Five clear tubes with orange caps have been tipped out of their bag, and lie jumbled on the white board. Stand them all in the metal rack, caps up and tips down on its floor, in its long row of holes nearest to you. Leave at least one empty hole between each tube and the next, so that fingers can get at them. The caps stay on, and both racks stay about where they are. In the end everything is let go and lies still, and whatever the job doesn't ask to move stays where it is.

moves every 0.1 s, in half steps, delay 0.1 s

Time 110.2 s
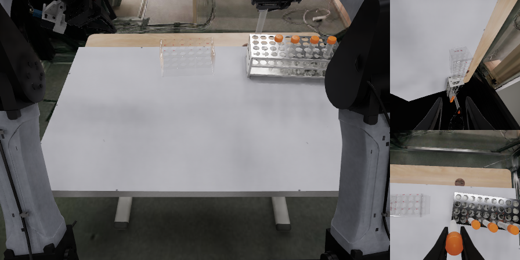C554 R544591405497583555600500506019 L459590388546584528491473596035

L495514502
L497506501
hold
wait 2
R501496498500500496509
R499494497502500490500
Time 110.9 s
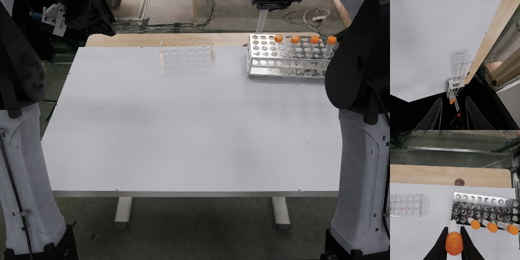C554 R544591405497584555600500506019 L458592388546585527491475596035

R502490496505500489500
R500486496505500489500
R501482498506500492500
R497472501509500495500
R494476499510500498500
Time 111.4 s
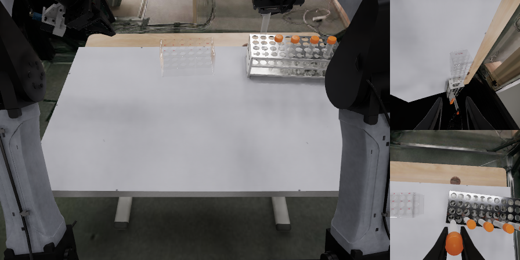C554 R546593405502584554600495505020 L458592388546585527491475596035

R492482498509498500500
R492482498509498500500
R490472502511498501500
R489468504514498502500
R490472502514498502500
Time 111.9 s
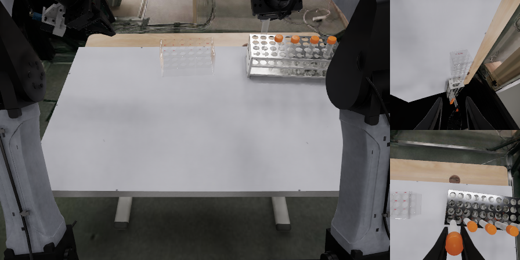C554 R546597405503584554600494505020 L458592388546585527491475596035

R490480502513498501500
R491486505513498501500
R490494507513498501500
R491500505511498501500
R491500505511500501500
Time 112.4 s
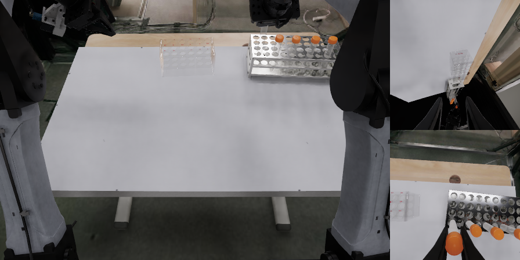C554 R546601405503584555600494505020 L458592388546585527491475596035

R490498507511498501500
R490498507513500501500
R490496508513500501500
R490492508513500501500
R490486508513500501500
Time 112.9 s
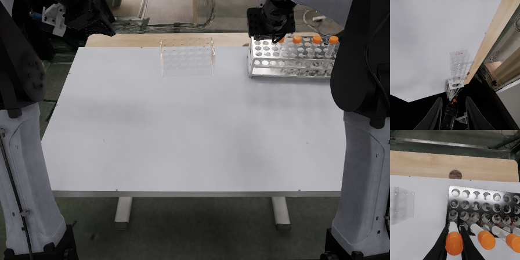C554 R546610405503584554600494505020 L458592388546585527491475596035

R489476504513498501500
R489468499513498501500
R488468501511498501500
R488470503508498502500
R488478503505498503500
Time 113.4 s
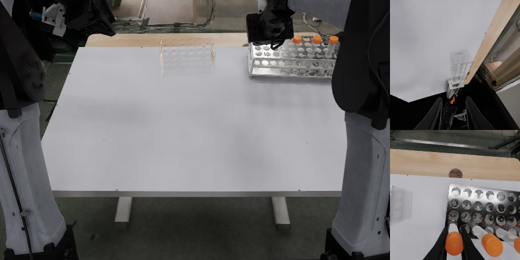C554 R546613405503583555600494505020 L458592388546585527491475596035

R488484503
R488490503503498503500
R488496503
R488498503501498503500
R488496503
R488496503
R488496501
R488496503
R486496502
R486496502
R488496503
R488496501
R488496501
R488496503
R486496502
R486496502
R488496503
R488496501501498503514
R488496503501498503513
R488496503501498503507
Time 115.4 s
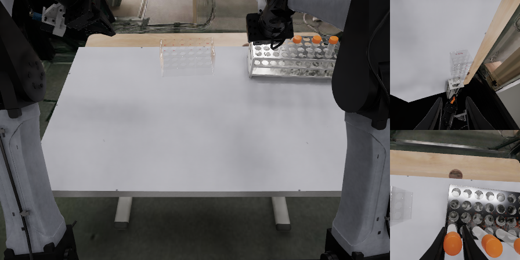C554 R546613405502583556600494505032 L458592388546585527491475596035

R488496503
R486460496505498504500
R485422491509498504500
R487396481509498504500
R486370474512498503500
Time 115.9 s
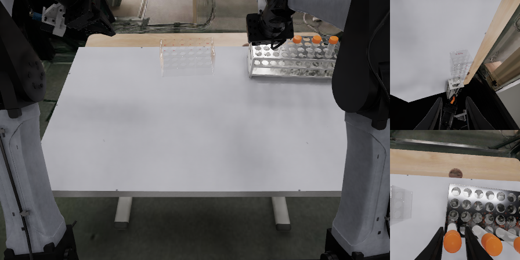C554 R546612404503583555600494505032 L458592388546585527491475596035

R487354457512500503527
R489358438508500502527
R494390418502500501514
R499420407
R503448409496504500500
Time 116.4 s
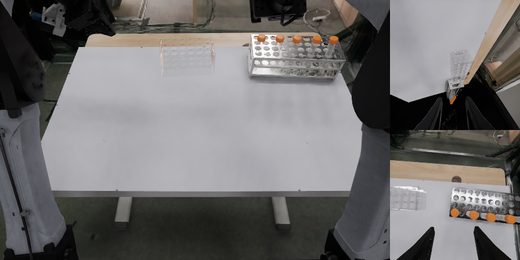C554 R545588395500580560600495506059 L458592388546585527491475596035

R503470404494504499500
R500478410494504499500
R500482425
R499476436
R500478443
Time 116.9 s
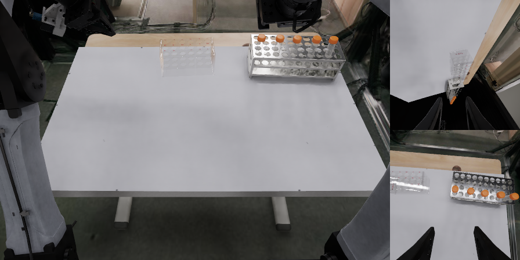C554 R545585381501582558600494506059 L458592388546585527491475596035

R500484447
R500484453
R501482461
R502486468
R499494478
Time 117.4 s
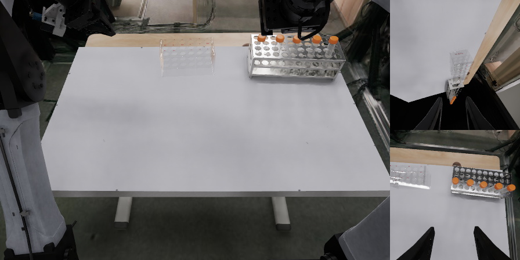C554 R545583374501582558600495506059 L458592388546585527491475596035

R497500488
R496504494497502501500
R495504497
R495506502497500501500
R495506502
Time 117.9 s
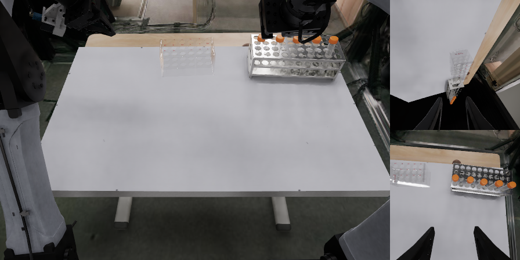C554 R545584373501582557600494506059 L458592388546585527491475596035

R495506502
R494502499
R494500499
R496500500
R496498500
R496498500
R496498500
R494498499
R496498500
R496498500
R496498500
R496498500
R496498500
R496498500
R496496500
R496496498
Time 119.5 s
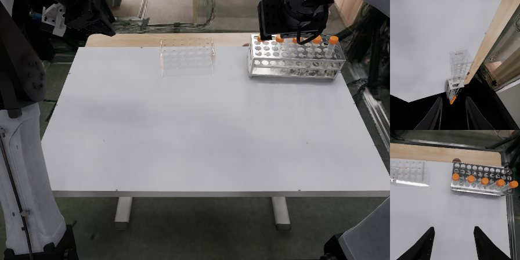C554 R545586373501583556600494506059 L458592388546585527491475596035

R498496499
hold
hold
hold
hold
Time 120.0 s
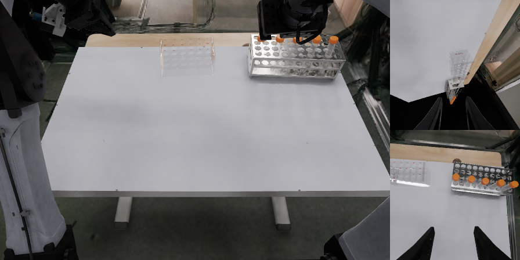C554 R545586373501583556600494506059 L458592388546585527491475596035

hold
hold
hold
hold
hold
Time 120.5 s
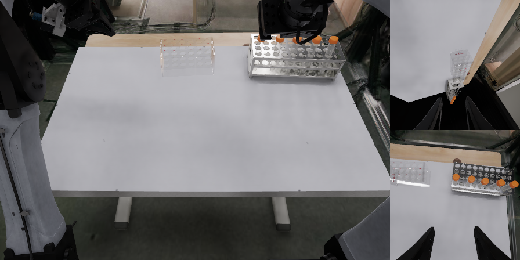C554 R545586373501583556600494506059 L458592388546585527491475596035

done
